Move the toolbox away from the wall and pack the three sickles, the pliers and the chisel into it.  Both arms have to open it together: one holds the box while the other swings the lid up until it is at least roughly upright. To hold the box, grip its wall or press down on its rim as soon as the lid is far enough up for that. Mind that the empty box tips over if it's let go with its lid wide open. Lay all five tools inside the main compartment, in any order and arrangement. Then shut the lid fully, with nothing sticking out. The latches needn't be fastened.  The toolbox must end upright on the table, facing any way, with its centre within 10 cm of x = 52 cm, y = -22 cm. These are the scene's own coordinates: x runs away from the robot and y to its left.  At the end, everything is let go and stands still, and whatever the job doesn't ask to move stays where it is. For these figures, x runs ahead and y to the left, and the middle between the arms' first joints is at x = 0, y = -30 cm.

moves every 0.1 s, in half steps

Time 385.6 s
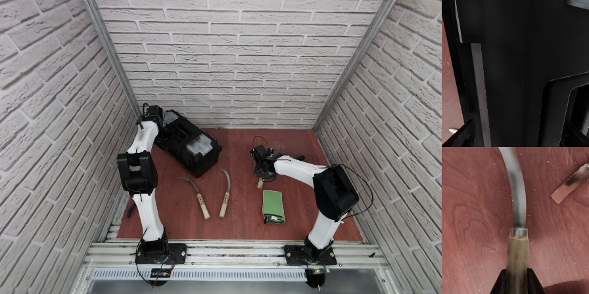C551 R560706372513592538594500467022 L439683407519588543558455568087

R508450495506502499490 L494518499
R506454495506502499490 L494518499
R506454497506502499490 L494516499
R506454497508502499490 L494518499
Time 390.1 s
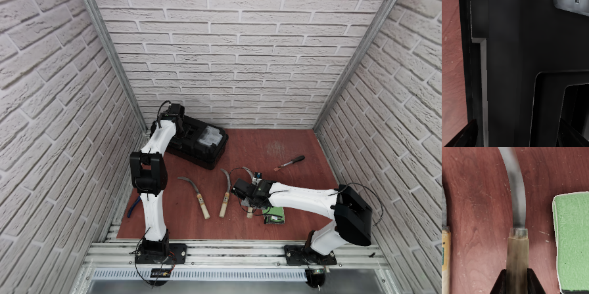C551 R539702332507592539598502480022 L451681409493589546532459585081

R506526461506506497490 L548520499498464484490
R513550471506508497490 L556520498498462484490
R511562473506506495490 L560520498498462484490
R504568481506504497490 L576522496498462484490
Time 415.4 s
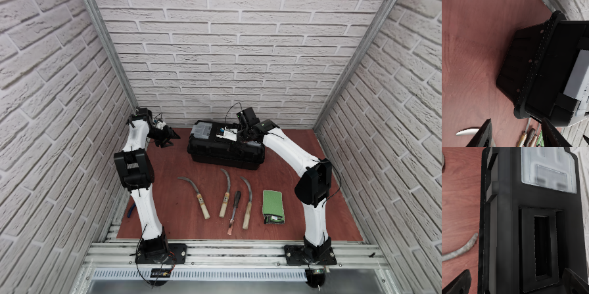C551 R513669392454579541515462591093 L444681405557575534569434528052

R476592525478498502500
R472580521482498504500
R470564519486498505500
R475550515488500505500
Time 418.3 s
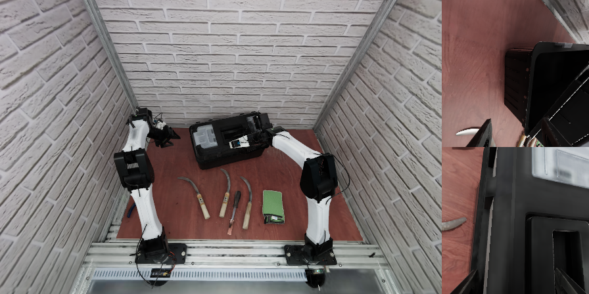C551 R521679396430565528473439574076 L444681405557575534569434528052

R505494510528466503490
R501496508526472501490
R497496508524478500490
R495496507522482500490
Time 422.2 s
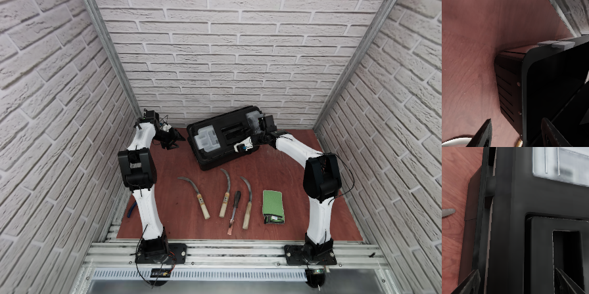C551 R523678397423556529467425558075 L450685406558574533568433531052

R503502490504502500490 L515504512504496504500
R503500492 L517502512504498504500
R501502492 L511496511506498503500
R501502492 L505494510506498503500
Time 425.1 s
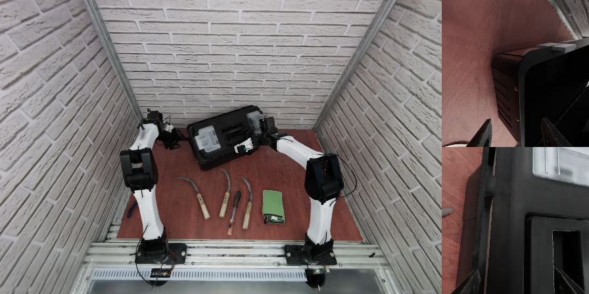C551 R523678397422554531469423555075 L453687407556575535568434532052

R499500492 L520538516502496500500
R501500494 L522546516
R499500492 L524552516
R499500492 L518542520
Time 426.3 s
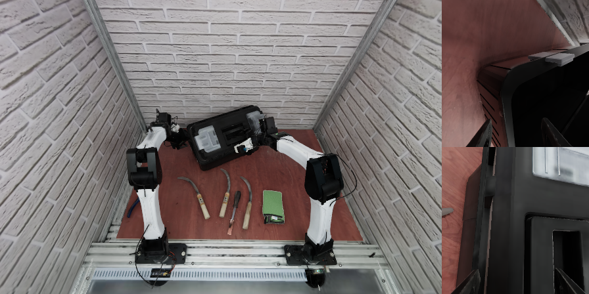C551 R523678397422554531469423555075 L460692413555573541568433529052

R499500492 L506562503490500499495
R499500492 L506560499490500499495
R499502492 L502554498490500499492
R499502494 L500552498490500499492
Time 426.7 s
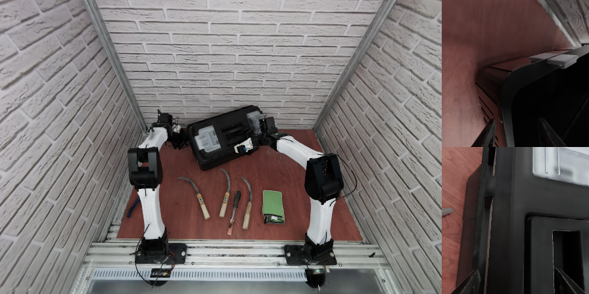C551 R523678397422554531469423555075 L461693413555573541568432529043

R499500492 L500552498488500499492
R499500492 L500552498488500499492
R499500492 L500552498490500499492
R499500494 L500550498490500499492
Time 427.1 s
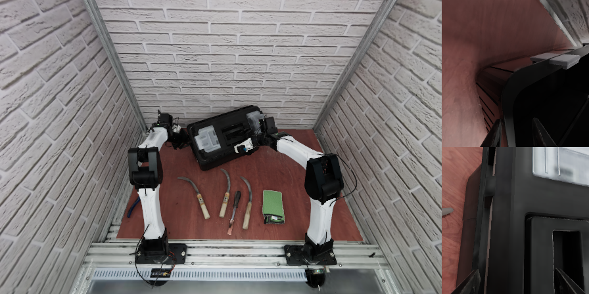C551 R523678397422554531469423555075 L461693413555573540568433529031

R499500494 L500548498490500499492
R501500494 L500546498490500499492
R501502494 L504544498492500497492
R499500492 L504542500492502497492
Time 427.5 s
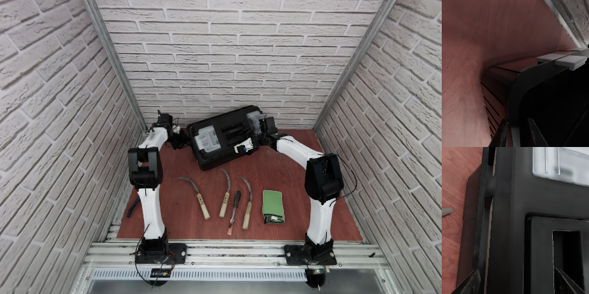C551 R523678397422554531469423555075 L460694413553575540569435531020

R499502492 L506540499493502495492
R499500494 L508538501493502495492
R499502494 L510538501493504493493
R499500494 L512536501495504492494
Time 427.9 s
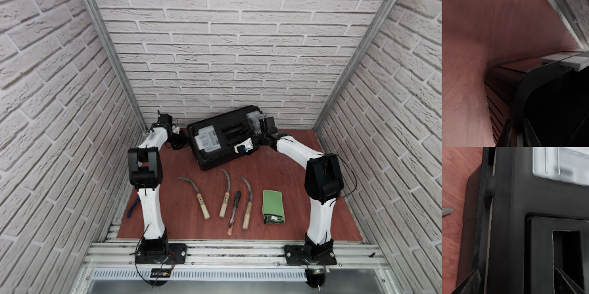C551 R523678397422554531469423555075 L459695412552576540569436532012

R501500494 L512534503495504492495
R499502492 L512534503495504492495
R499500494 L512534503495504492495
R499500494 L512534503495504492506
R499500492 L512534503495504492500
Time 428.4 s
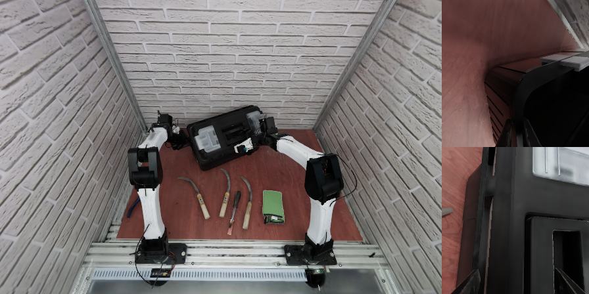C551 R523678397422554531469423555075 L459695412552576540569436532012

R499502492 L512534503495504492500
R499500494 L512534503495504492500
R499500494 L512534503495504492500
R499500494 L512534503495504492500
R499500494 L512532503495504492500
R499500494 L512534503495504492500
R499500494 L512532503495504494500
R501502494 L512534501495504494500
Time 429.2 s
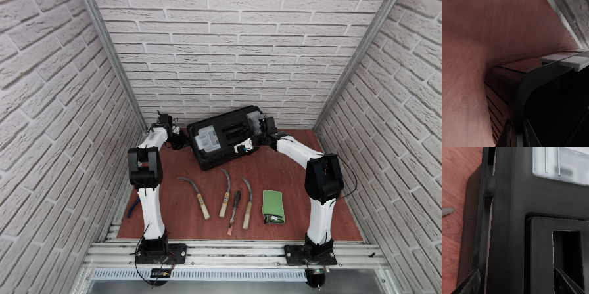C551 R523678397422555532469423556075 L459695413553575540569435532012

R499500494 L512534501495502494500
R499500494 L510534501495502494500
R500502496 L510534501495502494500
R500502496 L512534501495504494500
R500502496 L510534501495504494500
R500502496 L510534501495504494500
R500502496 L512534501495502494500
R500502496 L510534501495502494500
R500502496 L510534501495504494500
L510534501495504494500
L510534501495504494500
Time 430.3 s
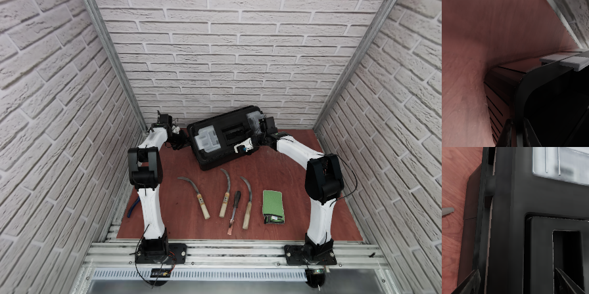C551 R523678397423555532468424556075 L459695413553575540569435532012

L510534501495502494531
L510532501495502494531
L508532499494502497518
L504524496494500499500
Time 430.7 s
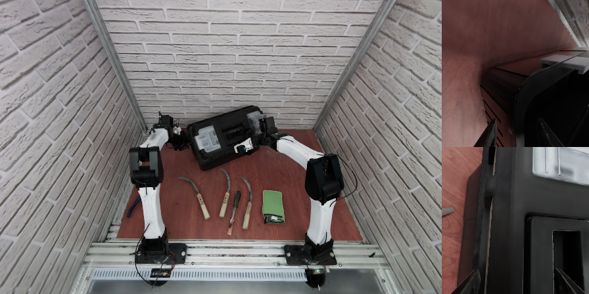C551 R523678397423555532468424556075 L461697413555574539568433531042

L499520494494500501500
L497518494
L497522494494500501500
L497526494494500501500
L497526494494500501495
L497526494494498501495
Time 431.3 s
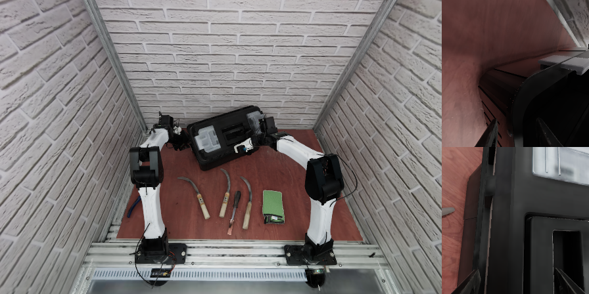C551 R523678397423555532468424556075 L461697414556573539567432530040

L497526492492498501492
L497524490492498501492
L495524490492500503492
L497524490492500503492
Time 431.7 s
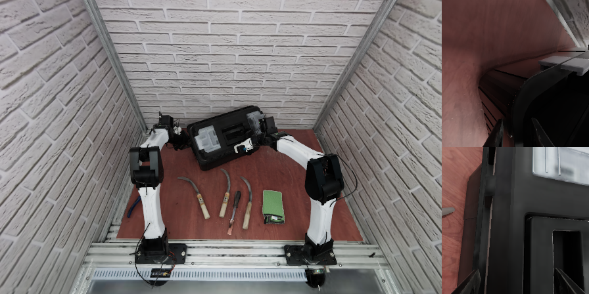C551 R523678397423555532468424556075 L461697414556573540567432530029

L497524490492500503492
L497524490492500501492
L495524490492498501492
L495524490492500501492
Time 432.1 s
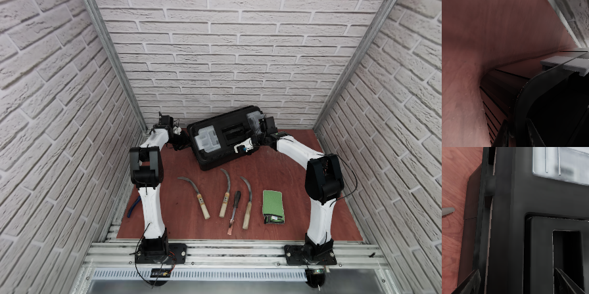C551 R523678397423555532468424556075 L461697414555573539567433531016

L497522492492500501492
L499520492494500501494
L499520492494500501495
L499520492494502501495
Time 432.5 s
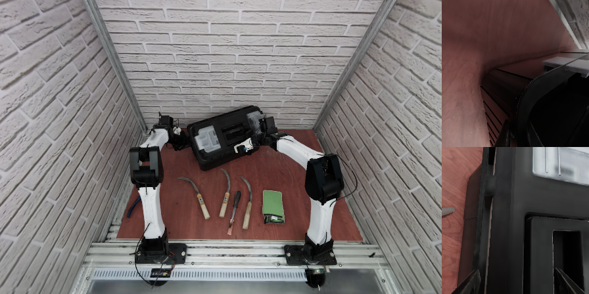C551 R523678397423556532468424556075 L461698414555574539567433532014

R505502493513498507490 L499520490496502502506
R509502487526496513490 L501518488496500502500
R514506480534494519490 L501518486
R512506485538494520490 L500518482496498502500
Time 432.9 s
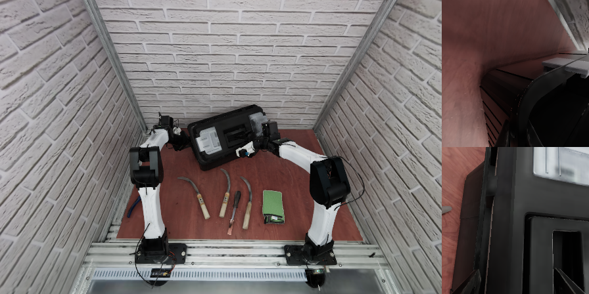C551 R525678394420548537472416547074 L461698414556573540565432533014

R513508489540494522490 L498518480494496505500
R513510491541494524490 L498518478494496505500
R515514492541494524490 L500518476492496505500
R517516494541494524490 L499518474492496505500
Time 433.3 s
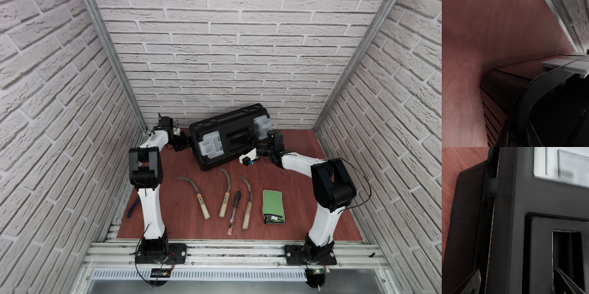C551 R526679390415532542479406528074 L461698414555572542565431533014

R518518496539496524490 L501518472492496505500
R520520496539496526490 L501518470490496505500
R520520500539496528490 L503518470490496505500
R520520500537498526490 L505518467488496503500
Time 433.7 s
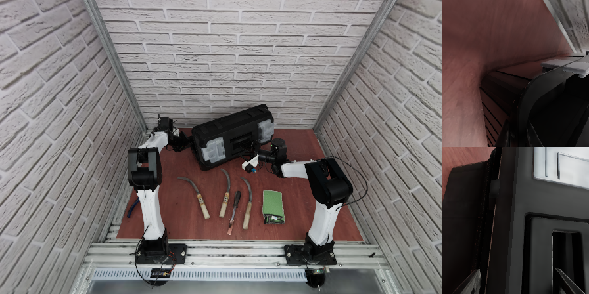C551 R528681388410514542488401507074 L460697413553572545564431535014

R519516504527500523490 L507516469488498503500
R519516504522502522490 L509516469488500503500
R521518504520502522490 L511516467488500503500
R521518504520502522490 L510516465488500501500
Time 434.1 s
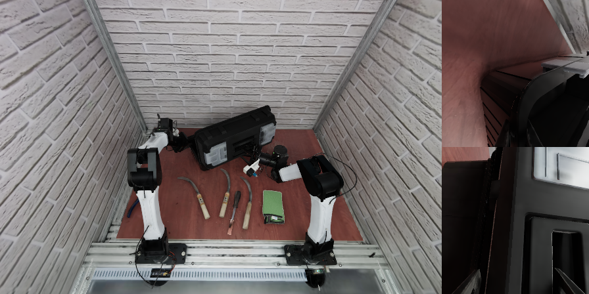C551 R529684387408501540496400492073 L459698413551572546563432536014

R521516504516502520490 L512516465488500501500
R520514502512504519490 L514516464488502501500
R519510504506504516490 L515516466488504501500
R517508504499504514490 L515516466488504501500
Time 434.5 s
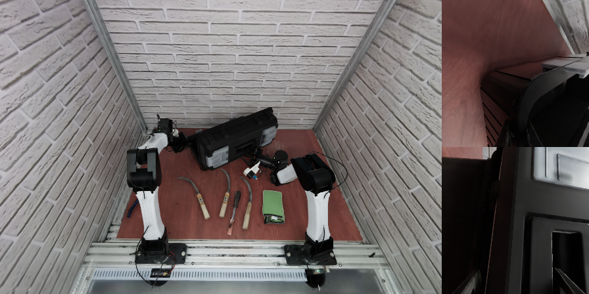C551 R530685387408493539501401483073 L459698413551572547563432537014

R515506507495506511490 L517516466488504501500
R515506509493506511490 L517516466488504501500
R515506509493506509490 L515516466488504501500
R515506509493506509490 L515516466488504501500
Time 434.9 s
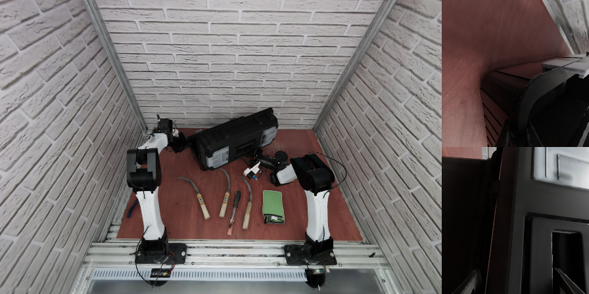C551 R530685387408492538501402482073 L459697413550572548563431537014

R515506509493506509490 L517516466488504501500
R515506509493506509490 L517516466488504501500
R515506509493506509490 L508508483494502501540
R515504509493506509490 L498498500500500500540
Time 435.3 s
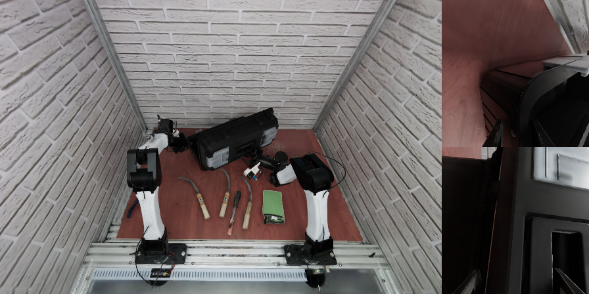C551 R530685386408491538502402481073 L460698412551572547563431537041

R513504509491504509490 L480462482500500504526
R513502509491504507490 L456430462501498508500
R513502509489504507490 L447394439504498518500
R513502509488504505490 L440360424507498525500
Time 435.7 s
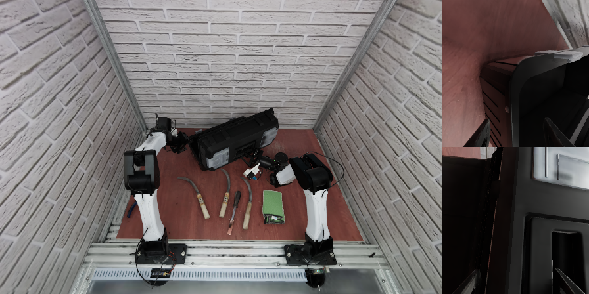C551 R530686386408490538503402480073 L458690408550573547564432536056

R511502509488504505490 L434366402508500537500
R511502509488504505490 L428394387505500544500
R511502509488504505490 L422454385499500544529
R511502509488504505490 L416500390494500543529
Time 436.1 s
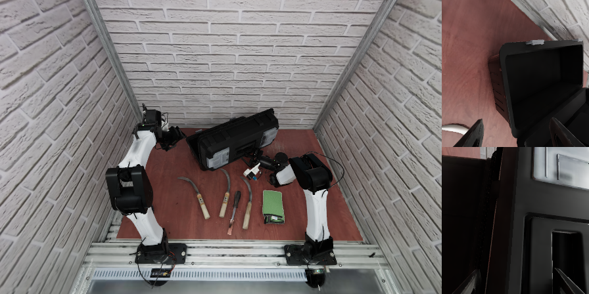C551 R530686386408490538503402480073 L452670396540574554573439529069

R513502511488504505490 L417528398492500543515
R513502509486504505490 L434528424494500535500
R509502507488504505490 L437522432499502532500
R509502507488504505490 L433520435503502532500
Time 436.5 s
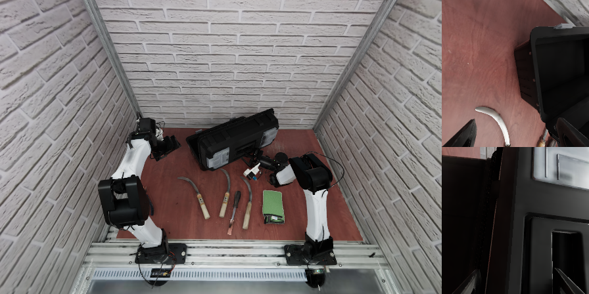C551 R530686386408490538503402480073 L444675383529581551582452530084

R509502507488504505490 L424528425503502534500
R509502507488504505490 L434518444507502529500
R509502507488504505490 L437516450509504531500
R509502509488504505490 L435520450511506533500
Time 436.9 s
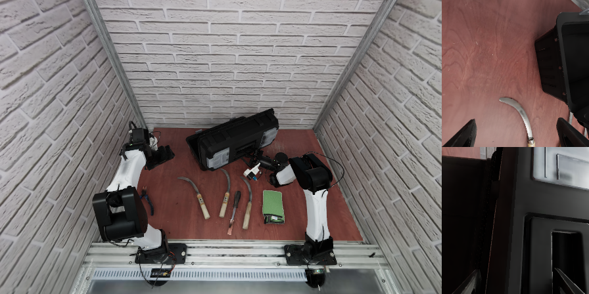C551 R530686386408490538503402480073 L436680373521583552587460528084

R509502507488504505490 L427528439510504535500
R507500507488504505490 L437518450509504529500
R507500507490504505490 L437518454509504529500
R507500509490504505490 L437522452511506531500
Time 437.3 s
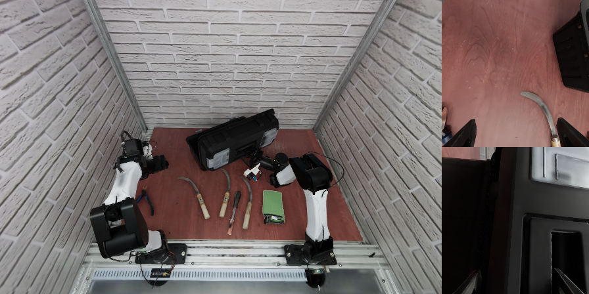C551 R530686386408490538503402481072 L430684366515583554591467525084

R507500509490504505490 L429532439509506533500
R507500509490504505490 L441522452507506529500
R507500509490504505490 L441520456509508529500
R507500509490504505490 L441524454509510531500
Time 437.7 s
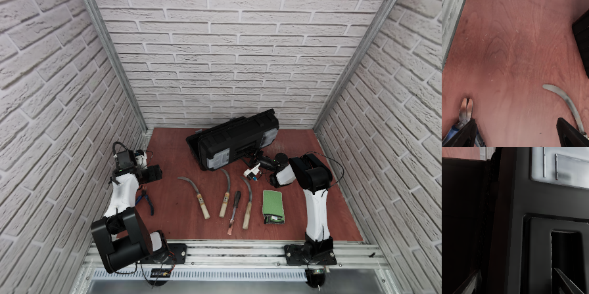C551 R530686386408489538503402481072 L421690356506582557595477522084

R507500509490504503490 L436534442509508531500
R507500509490504503490 L449524453509508527500
R507500509490504503490 L458518466508510523500
R507500509490504503490 L465516473508510521500
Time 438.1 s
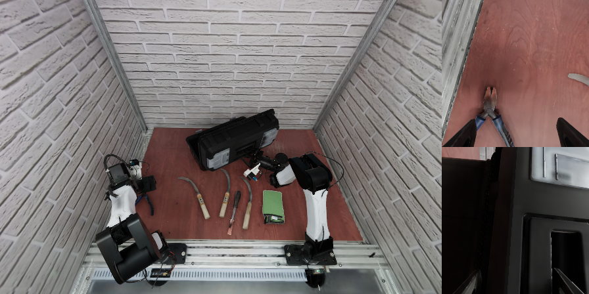C551 R530686386408489538503402481072 L414695348500581559597486520084

R507500509490504503490 L467518475508510519500
R507500509490504503490 L471518477506508517500
R507500509490504503490 L476512480508508515500
R505500510492504503490 L478506484505506514500
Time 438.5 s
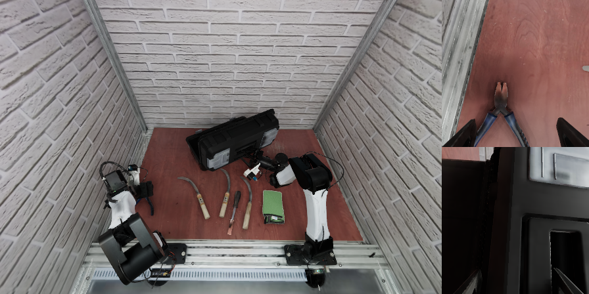C551 R530686386408489538504402482071 L411699345497580560598491517084

R505500510494504503490 L482506486505504512500
R505500510496504502490 L485504488505504510500
R505500508 L484508486503502510500
R505498508 L484508484503502510500
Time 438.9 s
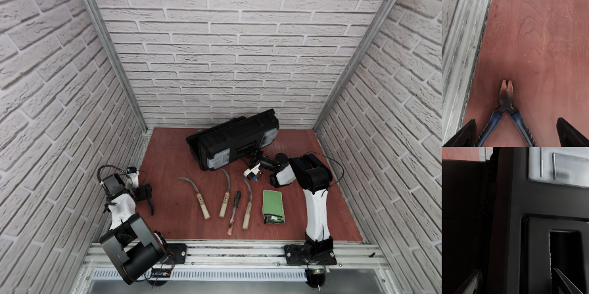C551 R530686386408489539504402483071 L409701344496578562599493515084

R505500508 L487504487503502508500
R505500508 L489502489503502508500
R505500508 L491498493503502506500
R505500508 L495500492
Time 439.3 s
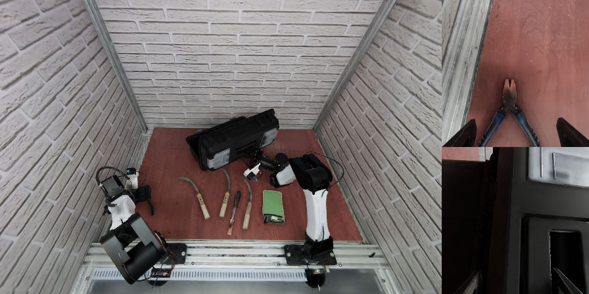C551 R530686386408489539504402483071 L409701343495578563599495514084

R505500508 L495500492
R505500508 L495500490
R505500508 L495500490
R505500506 L495500490
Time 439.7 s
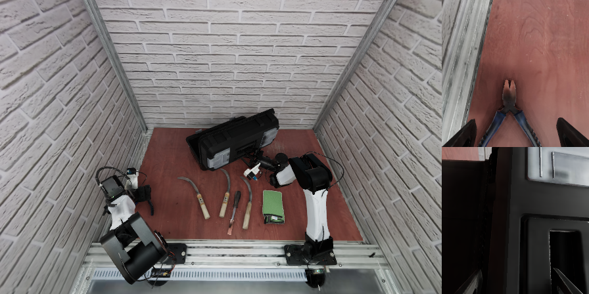C551 R530686386409489539505401484071 L409701343496577563599495513084

R503498506 L495500490
R503500506 L495500490
R503500506 L495500490
R502500504 L495500492
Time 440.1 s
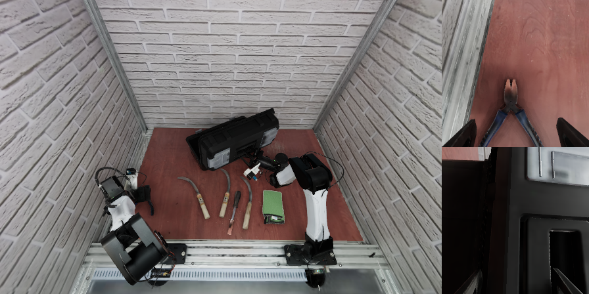C551 R530686386409489539505401485070 L408701343495577563599496514084

R502500504 L497502494
R502500504 L500504496
R502500504 L500504496
R502500504 L500504498
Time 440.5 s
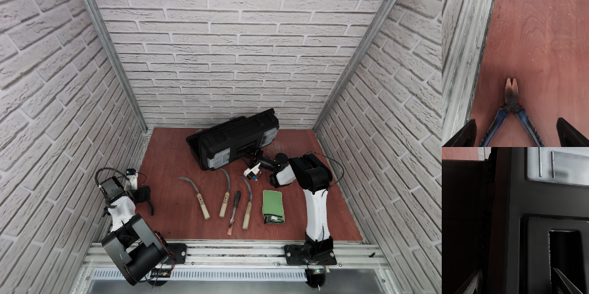C551 R530686386409489540505401485070 L408701342494577563599496514084

R502500504
R502500504
R502500504
R502500504
R502500504
R502500504
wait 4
L489524513498496500472
L479548530498492500472
L475554535498492500485
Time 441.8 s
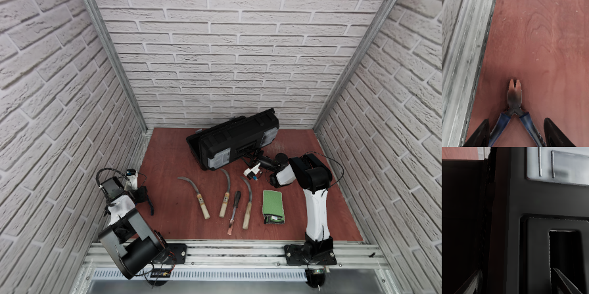C551 R531686387409489540505401485070 L407706344494579562599495515057

L478556538502492502500
L476546545507494505500
L480536540507496505500
L485524532507496505500
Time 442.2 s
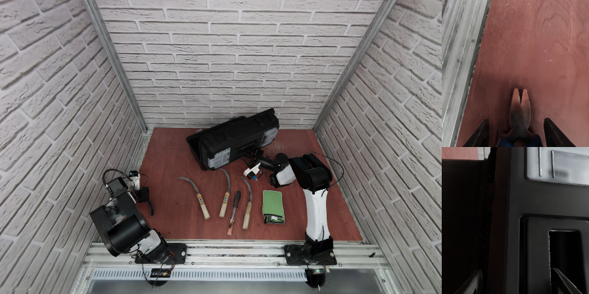C551 R531686387409489540505401485070 L405715347494579560598495517057

L487512528507496505500
L492512523504498504500
L496512517502498502460
L499506510502498500460
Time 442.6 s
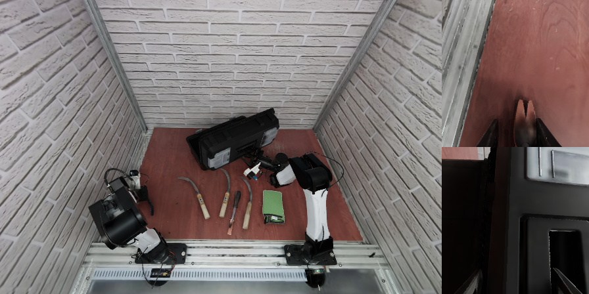C551 R531686387409489540505401485070 L403717350491578562598497518030

L499502508502498500462
L501502506500498500478
L501502506500500500479
L501502506500500500479
L518470522502506500490
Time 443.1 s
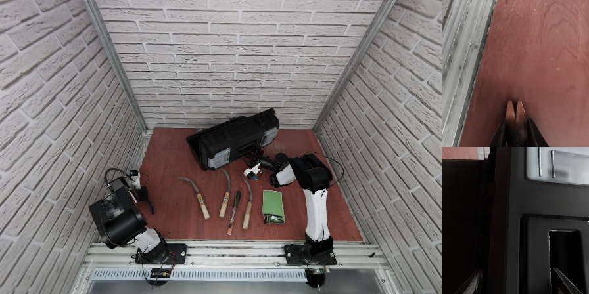C551 R531686387409489540505401485070 L403717350491578562598497518022

L538438538504514500490
L563414564506524499490
L573394585510528501490
L549420567508520501490
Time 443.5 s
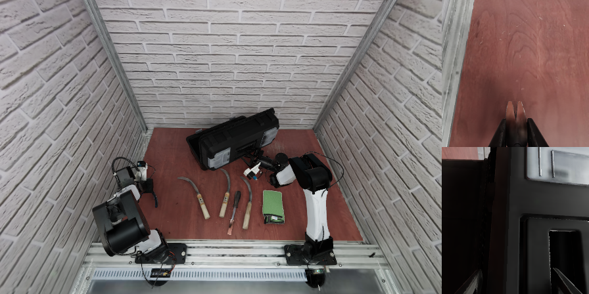C551 R531686387409489540505401485070 L413707359500576565600497503022

L526454534504508500490
L507482505
L498484502
L497480506
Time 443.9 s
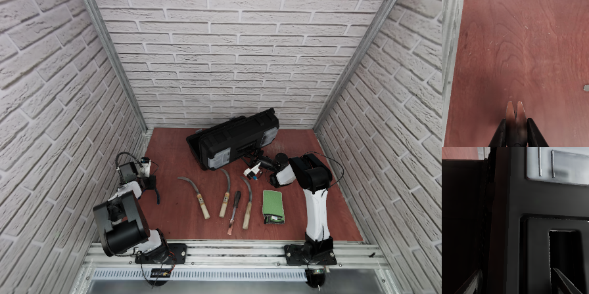C551 R531686387409489540505401485070 L416705361502577564600497501022

L497478510
L495478511
L495478511
L495476511
L495478511
L495478511
L495476511
L495476513
L495476513
L495476513
L495476513
L495476513
L495478511
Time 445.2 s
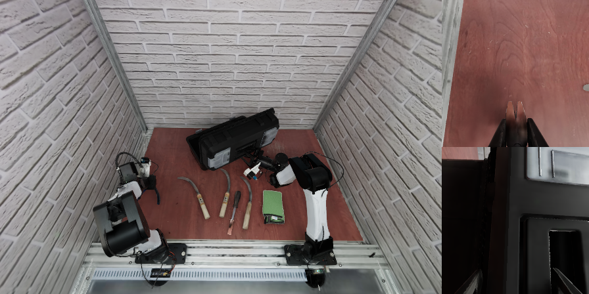C551 R531686387409489540505401485070 L416705361502577564600496502022

L495478511
L495484511
L497490508
L497492506
